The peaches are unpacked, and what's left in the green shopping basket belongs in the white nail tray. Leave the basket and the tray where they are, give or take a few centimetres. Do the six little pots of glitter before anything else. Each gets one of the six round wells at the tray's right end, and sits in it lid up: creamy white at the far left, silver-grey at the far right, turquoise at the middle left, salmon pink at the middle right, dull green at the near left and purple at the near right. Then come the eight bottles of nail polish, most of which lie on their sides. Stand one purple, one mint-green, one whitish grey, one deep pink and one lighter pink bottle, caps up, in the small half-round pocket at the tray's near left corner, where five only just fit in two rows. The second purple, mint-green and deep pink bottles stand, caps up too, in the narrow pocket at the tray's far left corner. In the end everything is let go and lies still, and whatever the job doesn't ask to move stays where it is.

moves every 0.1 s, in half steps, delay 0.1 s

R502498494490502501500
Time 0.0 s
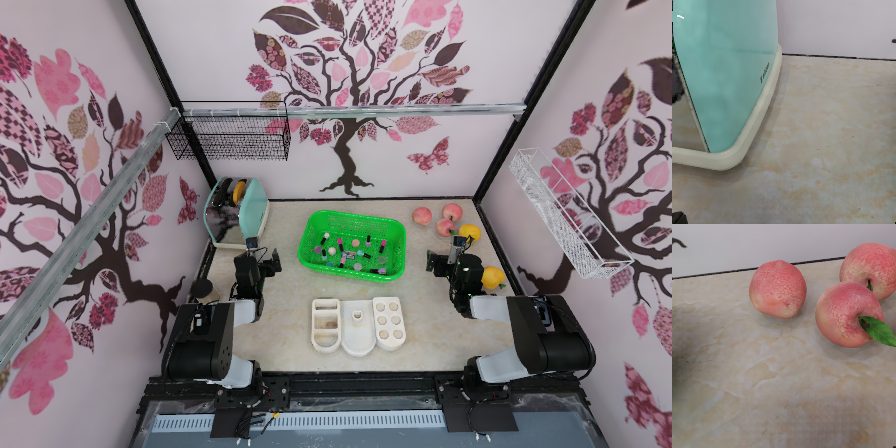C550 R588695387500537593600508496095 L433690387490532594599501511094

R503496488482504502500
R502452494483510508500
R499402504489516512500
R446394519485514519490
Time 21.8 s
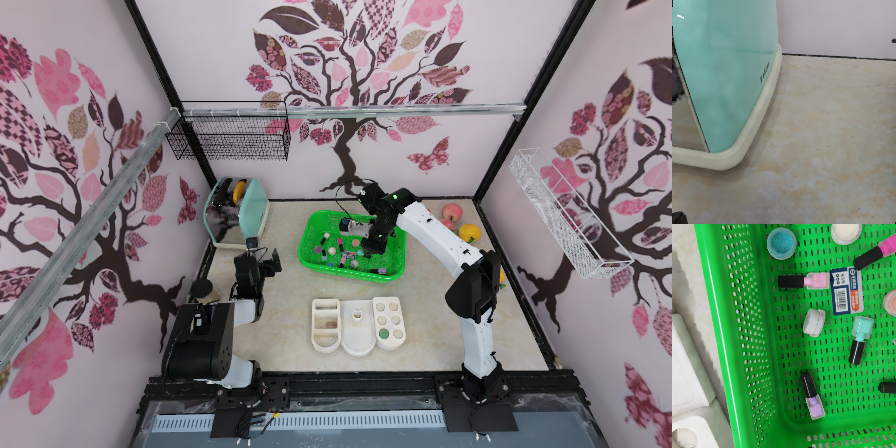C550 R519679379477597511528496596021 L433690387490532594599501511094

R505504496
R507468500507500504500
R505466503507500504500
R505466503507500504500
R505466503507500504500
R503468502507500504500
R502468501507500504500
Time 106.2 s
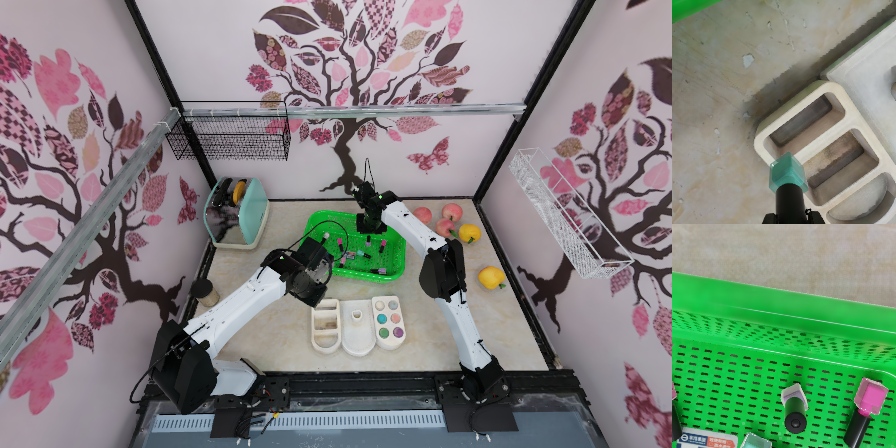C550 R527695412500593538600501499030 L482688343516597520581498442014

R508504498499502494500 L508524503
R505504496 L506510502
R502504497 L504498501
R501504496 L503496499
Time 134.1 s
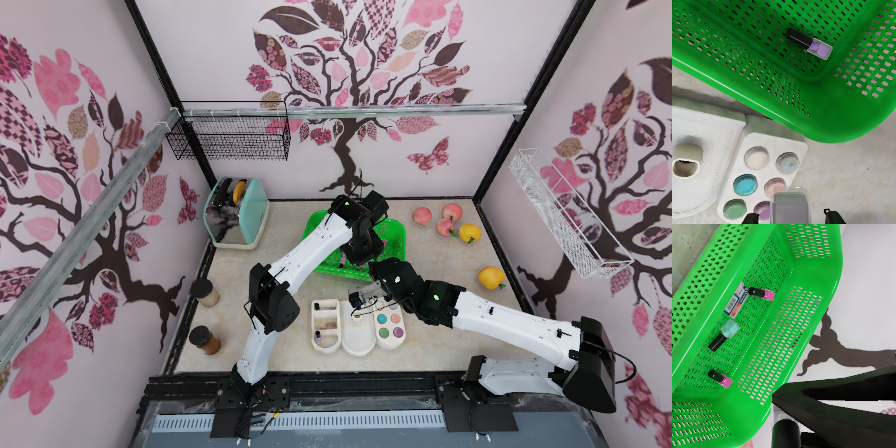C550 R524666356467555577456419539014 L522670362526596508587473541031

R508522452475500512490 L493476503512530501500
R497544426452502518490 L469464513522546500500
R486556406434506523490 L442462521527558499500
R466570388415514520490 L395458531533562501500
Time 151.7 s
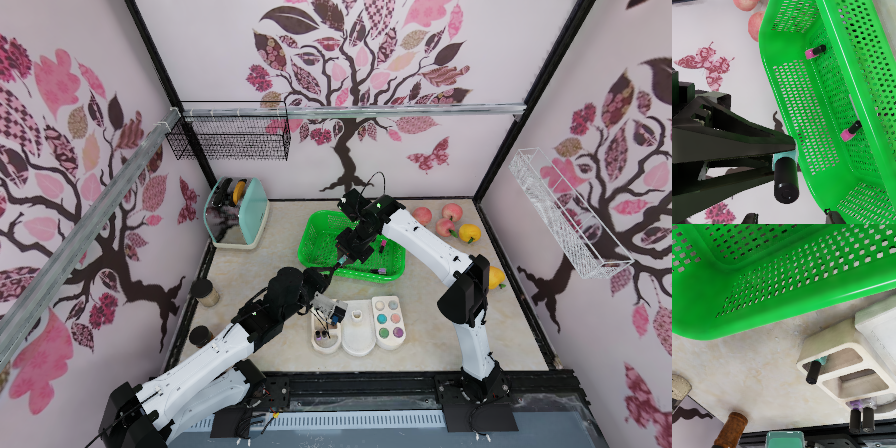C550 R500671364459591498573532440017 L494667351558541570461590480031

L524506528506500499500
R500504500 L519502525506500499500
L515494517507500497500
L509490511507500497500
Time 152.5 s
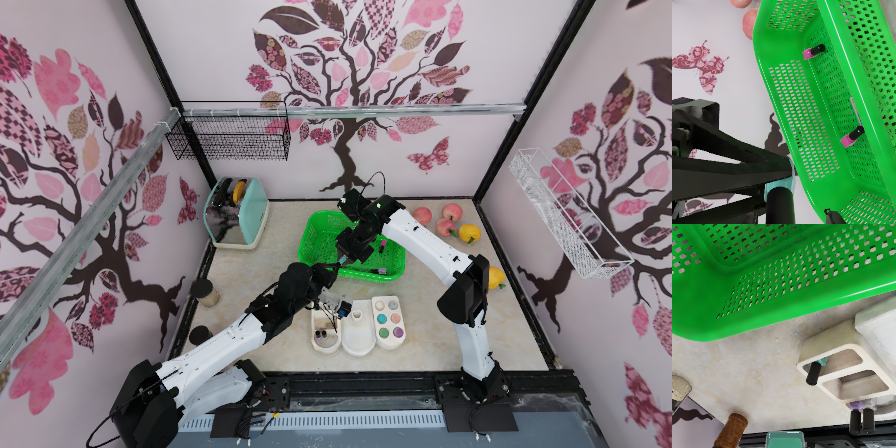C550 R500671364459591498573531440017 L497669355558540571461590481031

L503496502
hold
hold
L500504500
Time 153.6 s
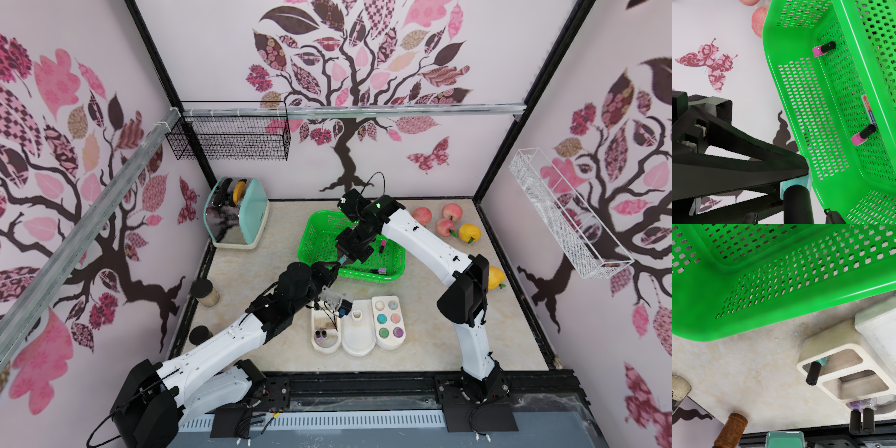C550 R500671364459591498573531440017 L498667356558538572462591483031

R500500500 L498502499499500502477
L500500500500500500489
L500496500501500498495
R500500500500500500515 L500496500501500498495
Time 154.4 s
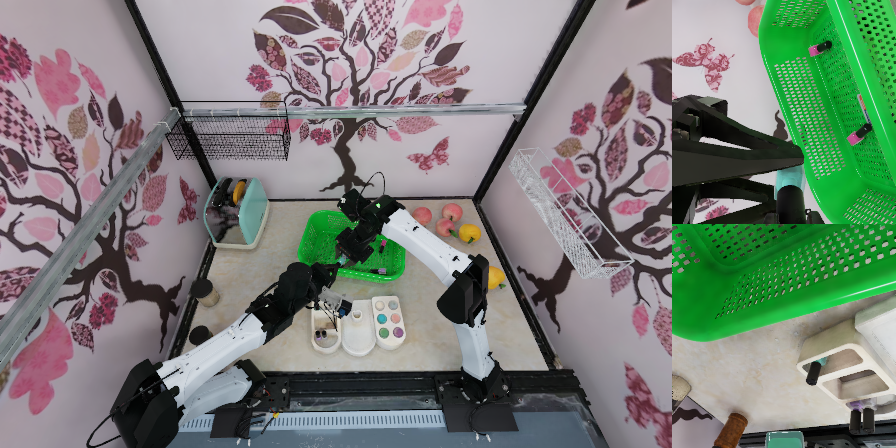C550 R500672364460592497574531440031 L497668356557539572461590482014

R522476514517486492500 L480530462463496490490
R522474546533474491500 L477540451435484483490
R521484572544466488500 L482546444414476478490
R514530598544464484500 L494560433391460480490
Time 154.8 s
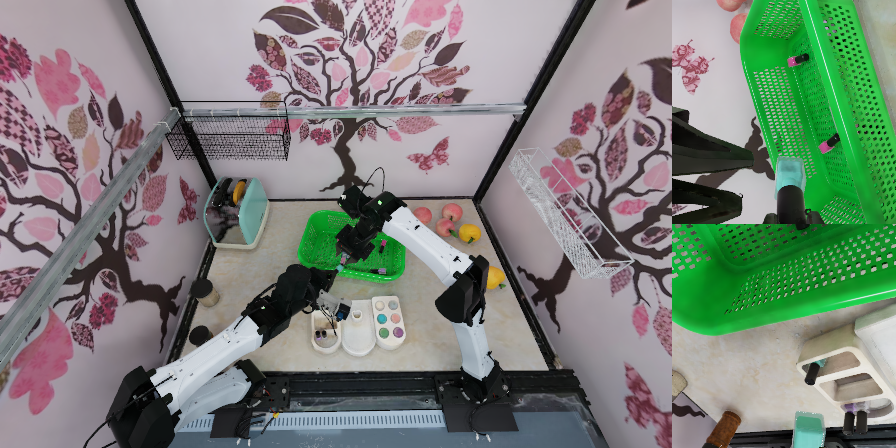C550 R500667367460592503579536451031 L495673350557551565467586461014

R510572618541468479500 L505568421377450483490
R507608615528474476507 L505578395374438495490
R502622605521476476507 L503580374371434505490
R504612573512482479507 L492568365386434520490
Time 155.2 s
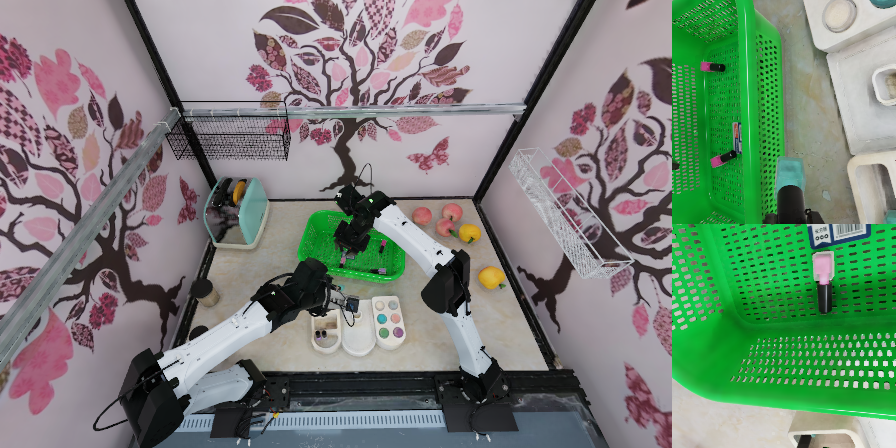C550 R500684381470595508589531466037 L499681339547578540486552416014

R505594549506486480500 L483556368399436529490
R508570532503490485500 L471554396420444533490
R507556526502494487500 L460554427436450534490
R511546517499496487500 L451550458454460529490
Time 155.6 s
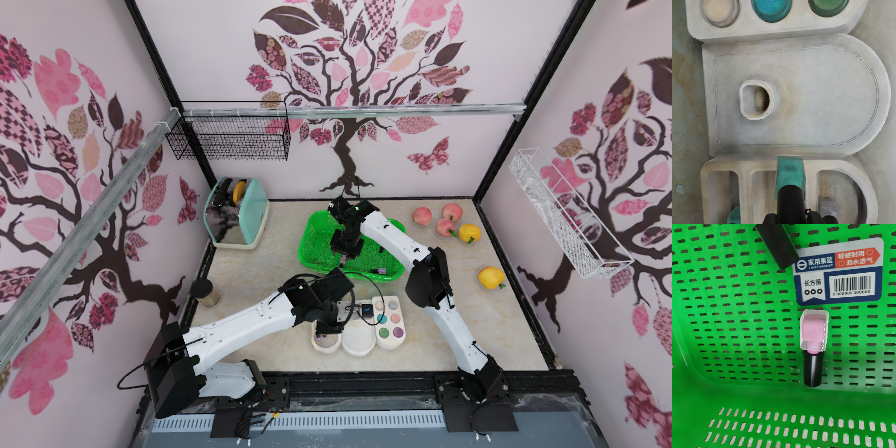C550 R500700385478597505593523471041 L499690324528595514505514401014

R510540514498498489500 L451542472468472522490
R512524511498498492500 L463522483481482511490
R513512506500498493500 L472514484484488509490
R514500504 L478508483487494508490
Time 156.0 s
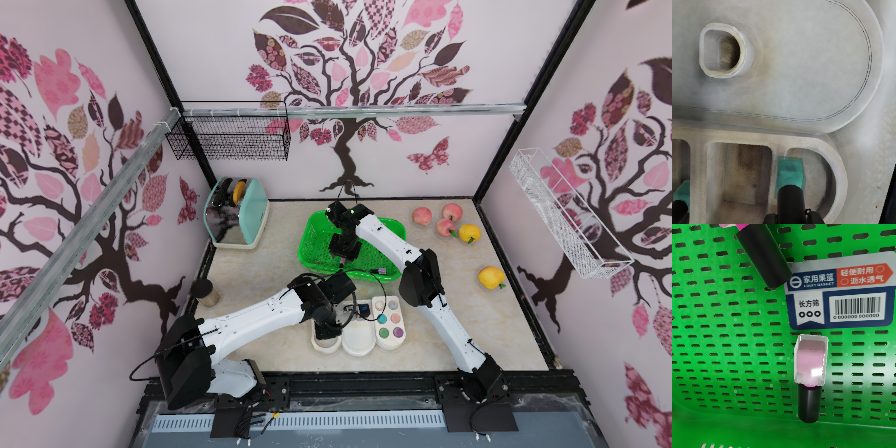C550 R499705387480598503594520471041 L496695323521597508515506401014

R513496506 L482506483488496507490
R512496508 L482506483490496508490
R512496508 L484504484491496506490
R510498507 L484504487491496506490
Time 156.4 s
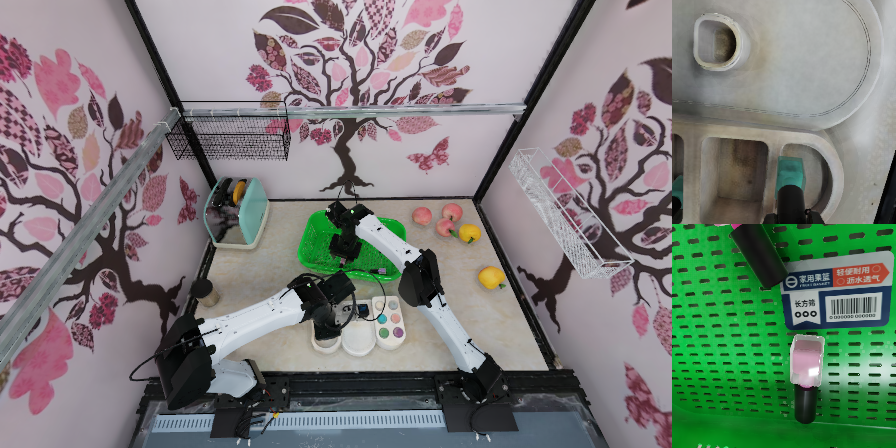C550 R500705387481598503594519472041 L495695322519598507516504401014

R509502504 L489502491493498503490
R508502503 L493502496
R506504502
R504502501
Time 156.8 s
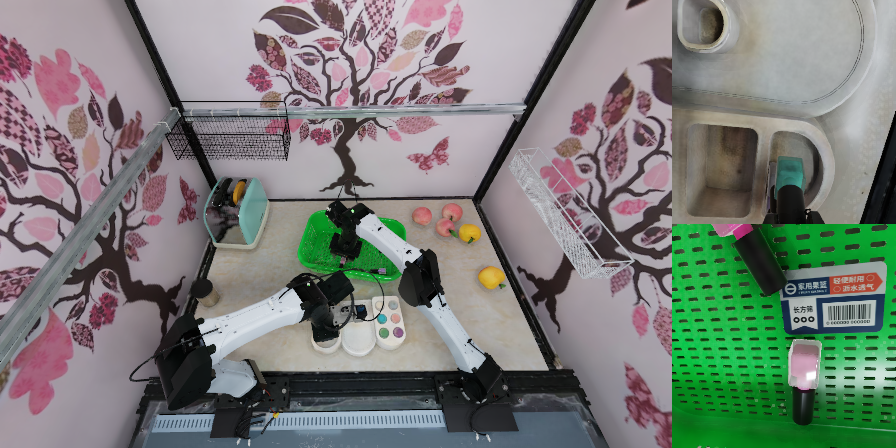C550 R501705387482598504594519473041 L493695321518598504517501401014

hold
hold
hold
hold
hold
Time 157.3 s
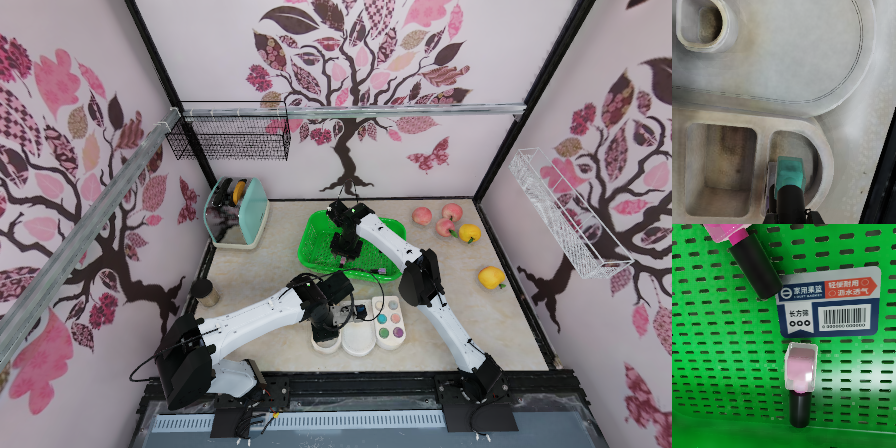C550 R501705387482598504594518472041 L493695321518598504517501401014

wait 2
R497502508504498505500 L503506502
R495504518509498508500 L509510504497500501490
R502512530509500508500 L509516504
R502494547514502512500 L509518504495500504490
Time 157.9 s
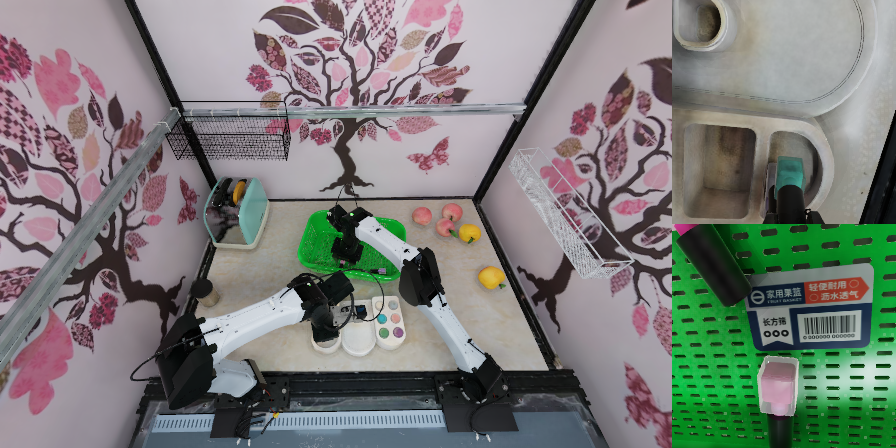C550 R503713386486599500595513472041 L493697321517599503517500401014

R496486545514502512500 L509516504
R494500530509502508500 L509514504
R486508517504500505500 L509512504497500501490
R483516511 L508512503
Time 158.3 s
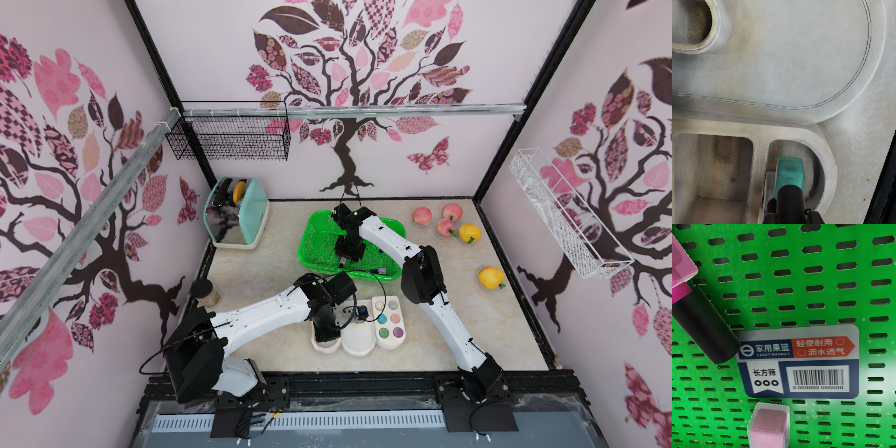C550 R504713391483598504594517471041 L494699321515599501517499401014

R484514509 L506516502498500503490
R487508506 L506514502498500503490
R486500507 L502516504497500505490
R486496507 L501516506498500506490
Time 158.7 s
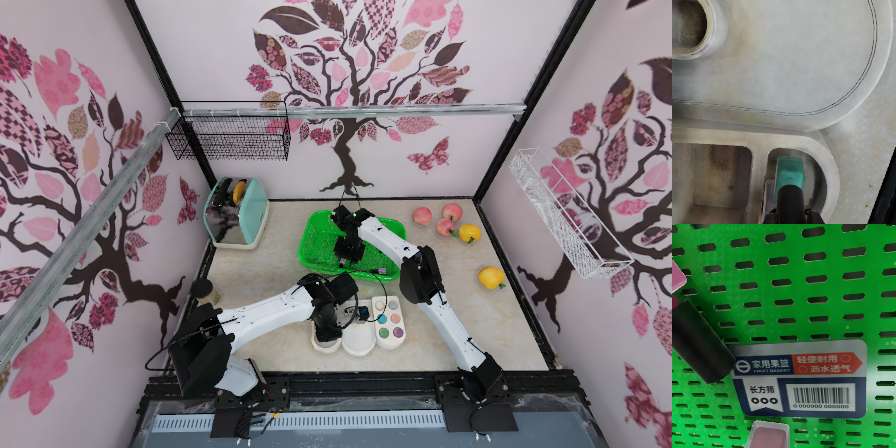C550 R504715391484599503594516470041 L494701321513599499517497402014

R486496507 L500510507501500506490
R486496507 L498504511505500503490
R487496506 L498498511508500503490
R489498505 L498498511508500503490
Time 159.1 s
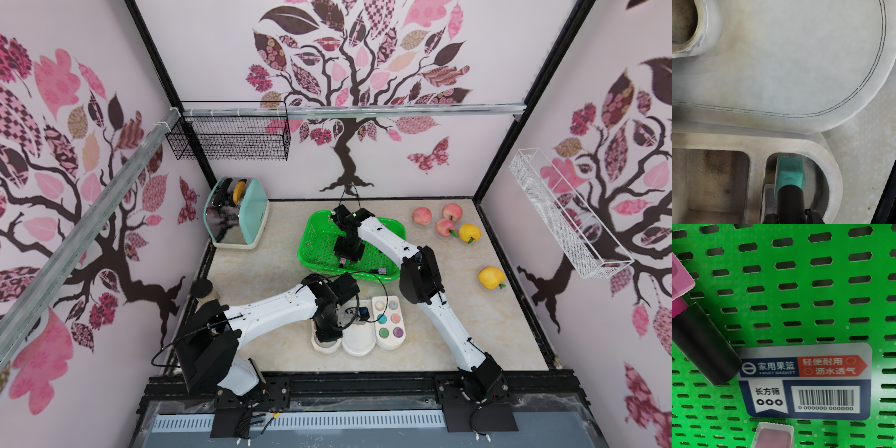C550 R504715392483598504594517471041 L494703321511599499517497402014

R493498503 L497494508506500502490
L498492506
L498492506
L498492506
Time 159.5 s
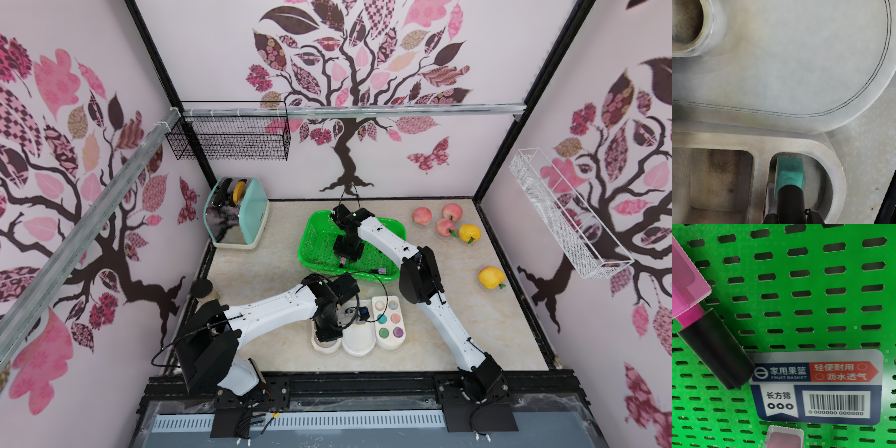C550 R503715393482598505594519471041 L494703322511599499517497402014

L498492506
L498492506
L499492504
L499492504
L502492504
L503492502
L506494502
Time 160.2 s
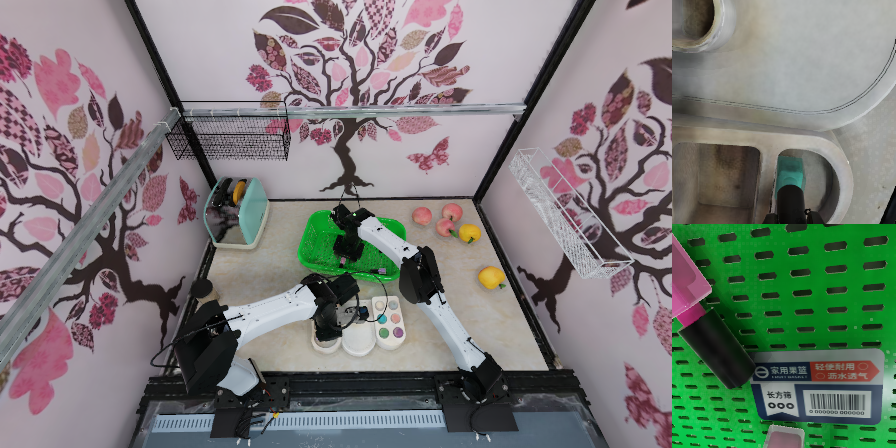C550 R503715393482598505594519471041 L494702322510599501518499402014

L504494501
L504498501
hold
hold
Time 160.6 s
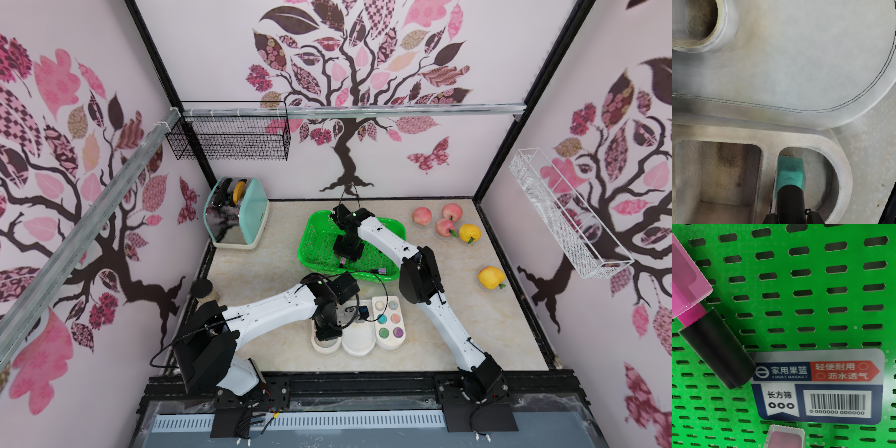C550 R503715393482598505594519471041 L494702322510599501518499402014

hold
R500500500500500500469 L502500501501500498517
R500500500500500500469 L500500500500500500517
R499500502500500500484 L495502497499500502513
R497500501500500500493 L490502493497500505500
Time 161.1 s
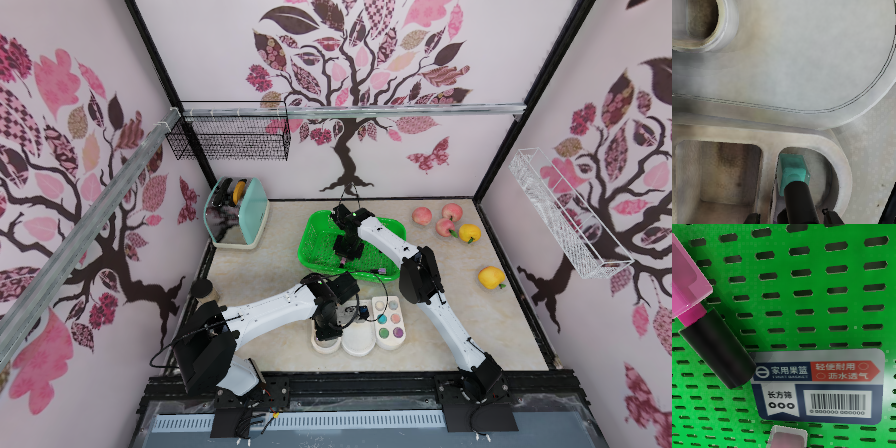C550 R503715393482598505594519471018 L494702322510599501518500402029

R496476499501500506493 L492478497501496503500
R496454495503500509493 L495454504502494501500
R494408491505502518490 L509408516517488482500
R491362489509504526490 L518376524529482467500
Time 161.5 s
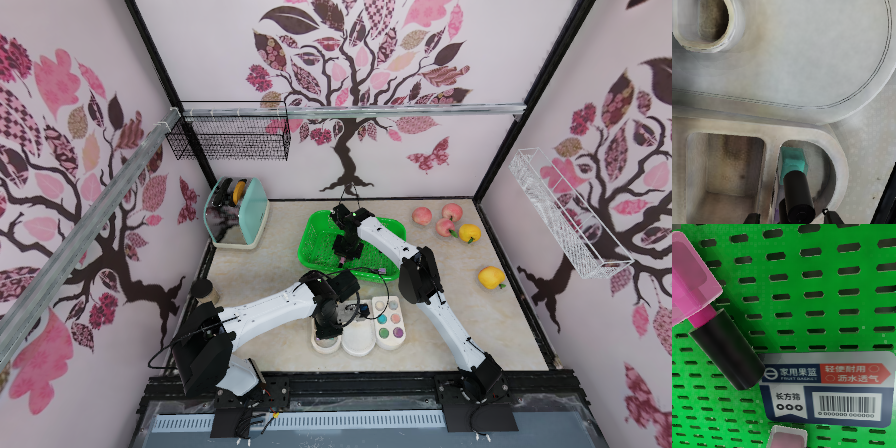C550 R502715392480598504594520471018 L495695324513599504519502402029

R486306481508506542490 L518360527542478444500
R485272468506510552490 L517358533550476430500
R500276435485516558490 L509376554555474421500
R513296405465520559490 L504394577557470418500
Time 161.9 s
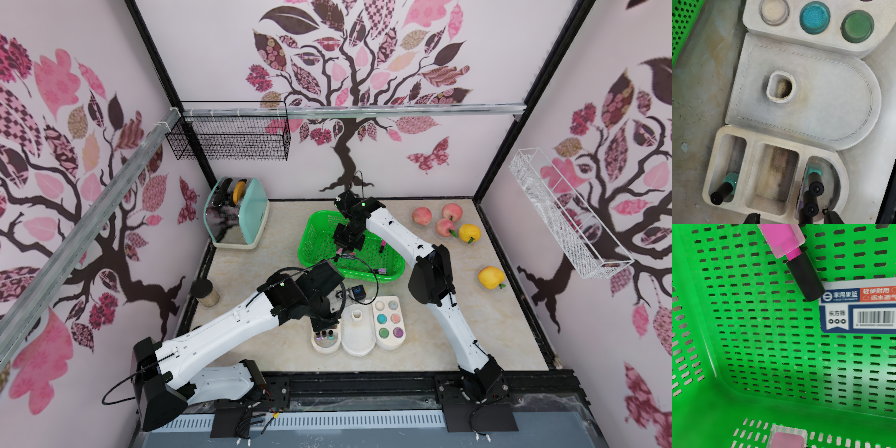C550 R499687389460591508586541470018 L497670327546583531532517407029

R520356374438522550490 L493418601562464421500
R518404358419522542490 L487424609567462422500
R511446372417520531490 L493438597565466428500
R505464392424518524490 L499442584563470431500
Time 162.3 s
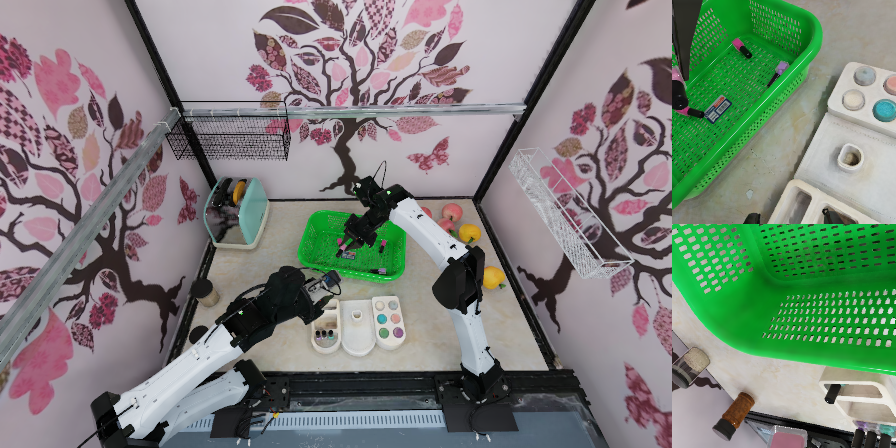C550 R503671373442580487573544448018 L492664339561551561556526422029

R504466423444516518490 L514456562553478442500
R510462439464512514490 L517464547546484449500
R511454459481510511490 L519470539534488460500
R508450474492506512490 L518478534524492471500
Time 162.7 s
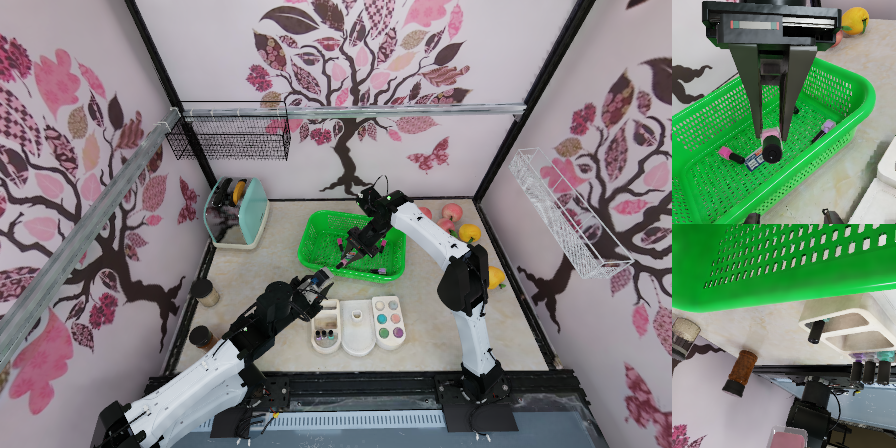C550 R503672364438573472568533435018 L493664346563525574568527432029

R506454484496506509490 L516476523516496480500
R506464487497504508490 L510478514513496484500
R506466487498504506490 L504484508509498489500
R508468488498504506490 L501490506507498490500
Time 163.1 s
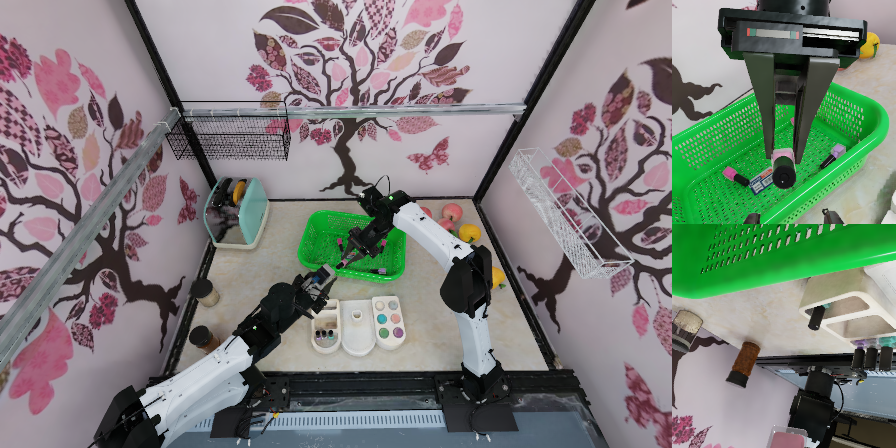C550 R503671363437572472567533434018 L495662349563518575571527434029

R507470490498504506490 L501498503504498493500
R504480493 L501502503503498495500
R501492496 L501504503
R499504497
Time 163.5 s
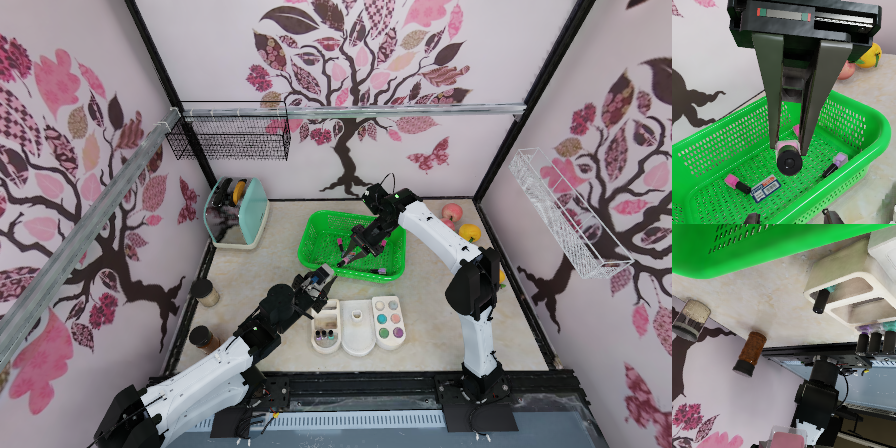C550 R504666362434570473565535432018 L495662349563516576572526435029

R498508499
R499506502
R499504502
R499502502
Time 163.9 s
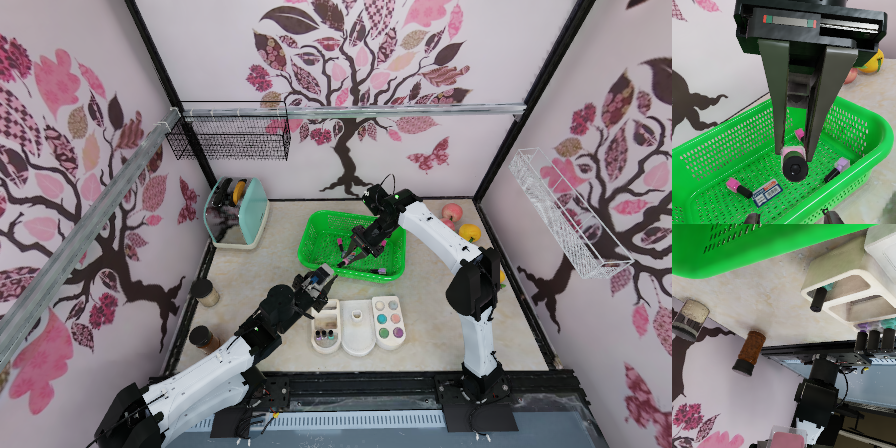C550 R504666362434570472565534432018 L495662349563514576572526436029

L500504500
hold
L507500507
L514498512
L523496523497502501500
L530488530
L528478531502500497500
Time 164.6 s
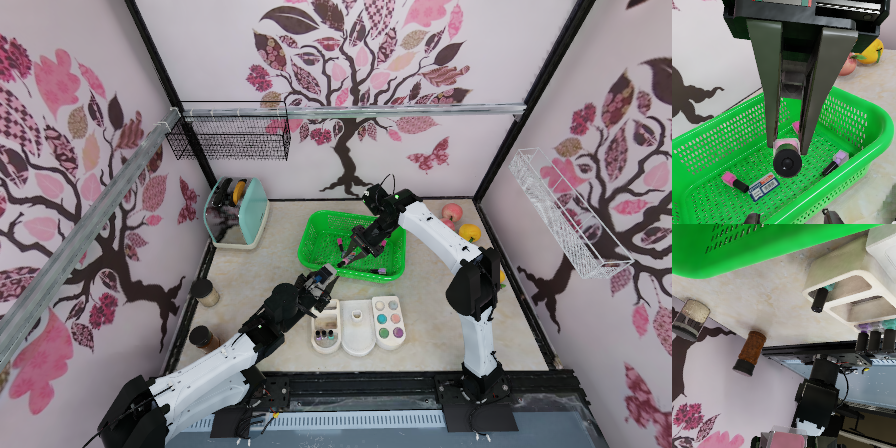C550 R504666362434570472565534432018 L498666352562520576571526435029

L525474527503500495500
L515462517507500493500
L511462512507500493500
L506464506507500493500
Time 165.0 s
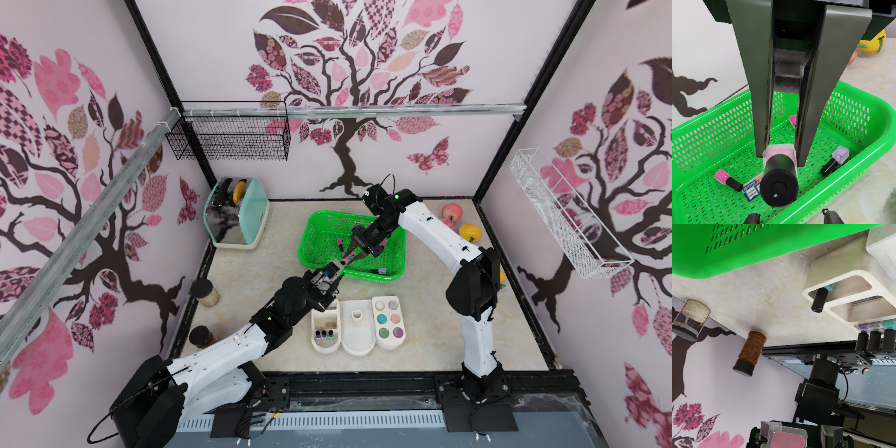C550 R504666362434570472565534432018 L500668354562521575571526434029

L506466506506502494500
L506468506506502494500
L506468506506502494500
L505476503505502496500
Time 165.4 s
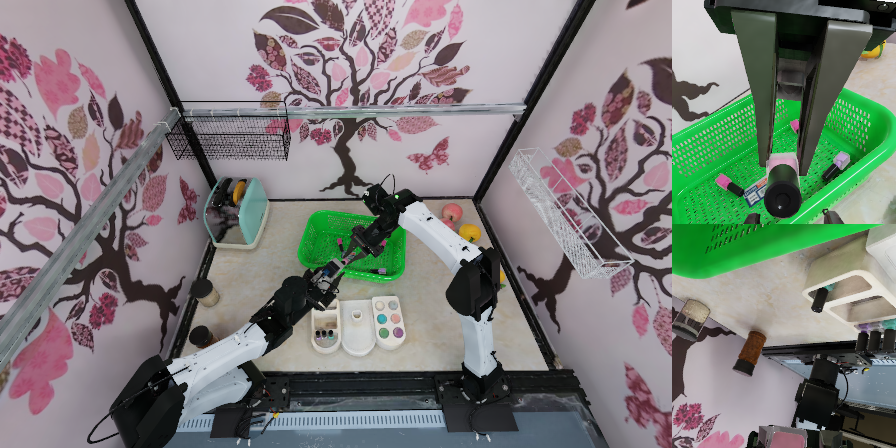C550 R504666362434570472565534432018 L500665355562519576571526435029

L502486501
L500496500
hold
hold
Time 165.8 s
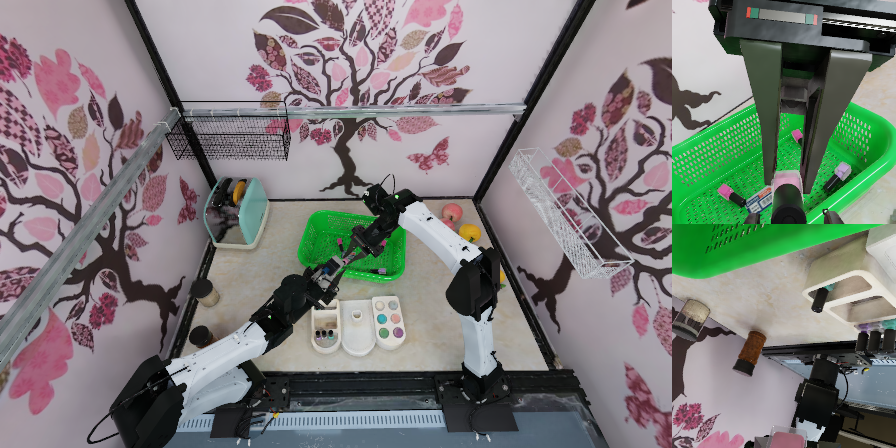C550 R504666362434570472565534432018 L501664355563518576571525435029

hold
hold
L499500502500498500479
L500500500500500500479
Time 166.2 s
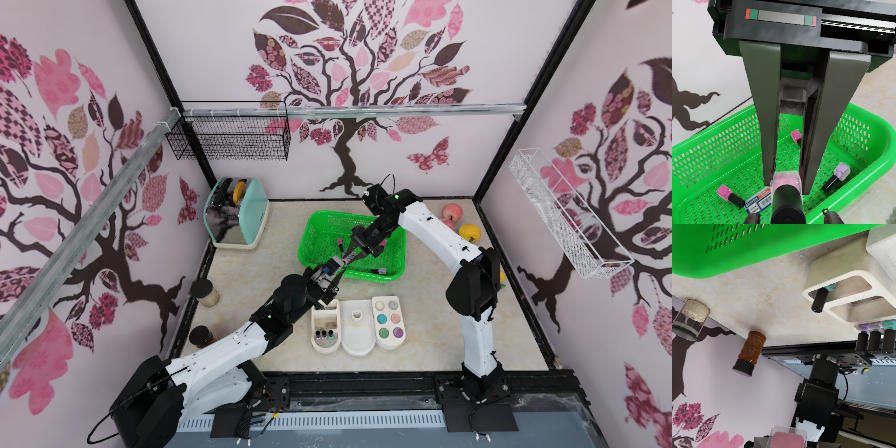C550 R504666362434570472565535432017 L501664355563518575571525434019

L500500500500500500489
R499500502 L501502498500500500494
R499500502500500500515 L501502498500500500494
R499500502500500500515 L501500498500500500494
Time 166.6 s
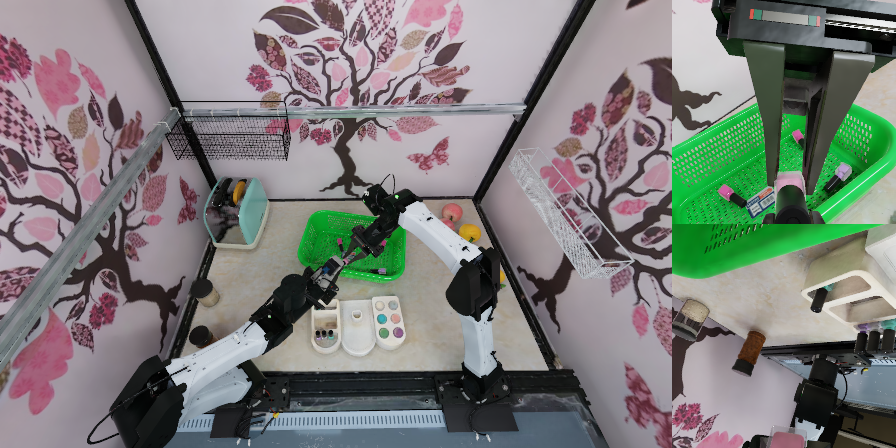C550 R504666362434570472565534432020 L501663355563518576571525435015

R499500502500500500511
hold
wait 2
R502502497501498498500 L498508499497500501490
R506504494502494497500 L499514497493500500490
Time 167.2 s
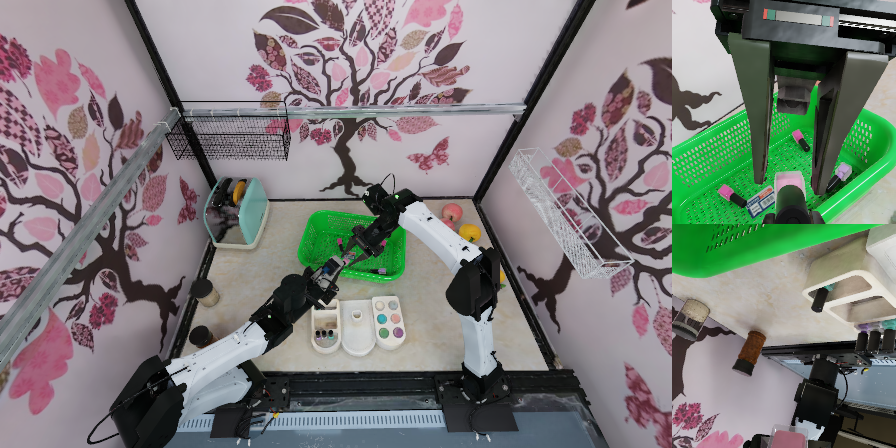C550 R504666362434570473565535432031 L501663355563518576571525435014

R519500501514484497500 L490526486481500499490
R530496508527476496500 L481538478469498496490
R545502523548458496500 L477548470445492492490
R557510531564446495500 L477556470427486490490
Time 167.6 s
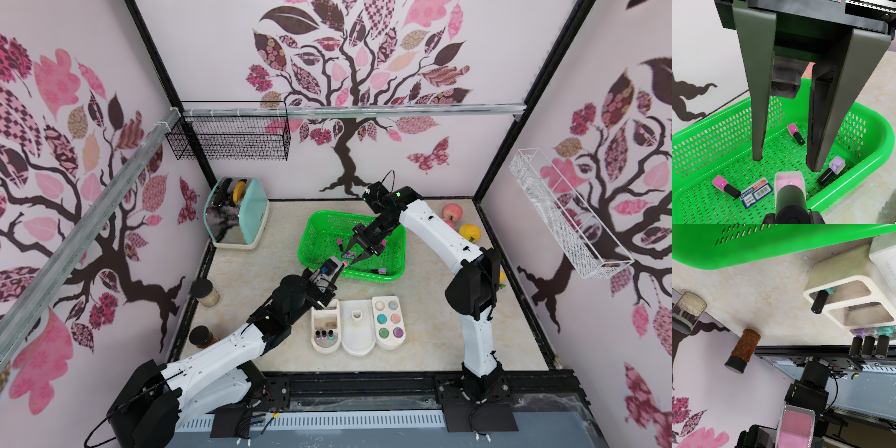C550 R506664363436572475571543444031 L499665353563523574573517434014

R573530539573430491500 L483564467406476490490
R583544541578420487500 L488572461391466490490
R594554543579410483500 L490586443384454494490
R601560544578404480500 L487604426378444502490
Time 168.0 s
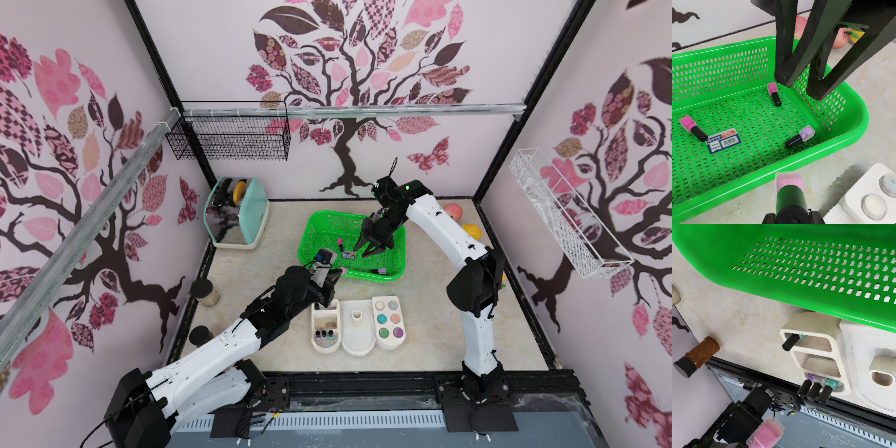C550 R516667370444581484583555490031 L500667350558547566580483442014

R600564541573398477500 L476610402386434515490
R598566537568392474500 L463604391397424525490
R588560537562386472507 L445588377418420532490
R579564536556382467507 L428576374437416540490
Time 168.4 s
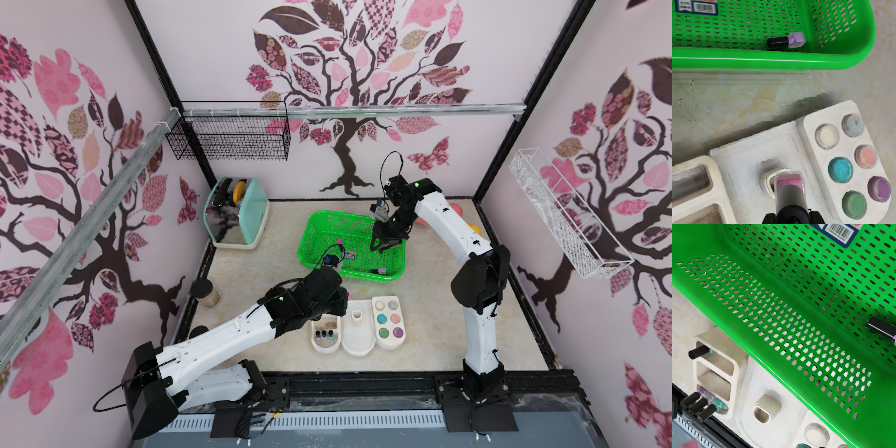C550 R530674377458591492578540548034 L503677334541579546591465477014

R564578531542382466507 L419560381465424542490
R549584528535382466500 L418546389485432543490
R532594517520396470500 L418556418501450542490
R519600511511408473500 L417566447512466539490
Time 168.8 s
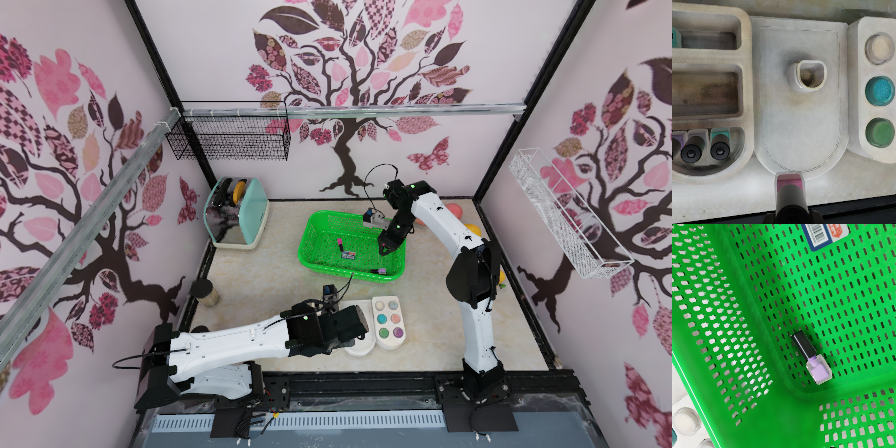C550 R538687381477597491544518588040 L500684312519590539597478503014

R511596502502434479500 L422574494514474533490
R503590495497452483500 L427580523513478531490
R503574485492470487500 L438568535509482526490
R506562484491480489500 L447558539508486520490
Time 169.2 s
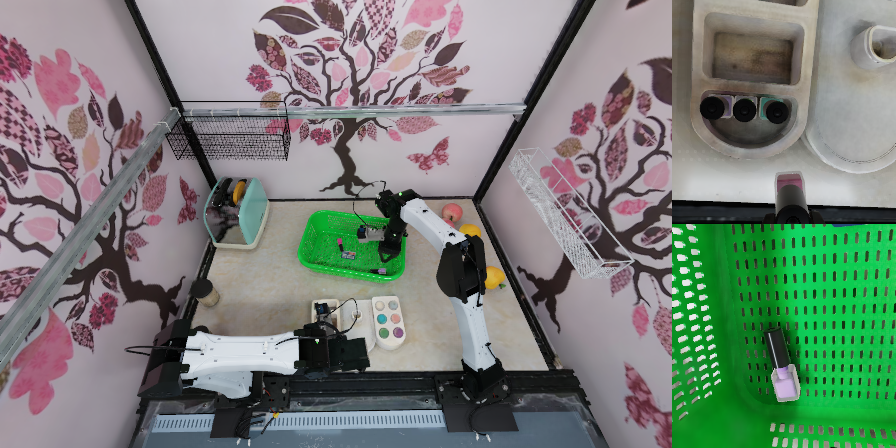C550 R539700383488598487519515597040 L493695312507590543598486513014

R506544484491488492500 L458538527508490517490
R506530484493494493500 L462526518508496517490
R504520483493496496500 L466516511508498517490
R504516483493496496500 L463516509507498519490
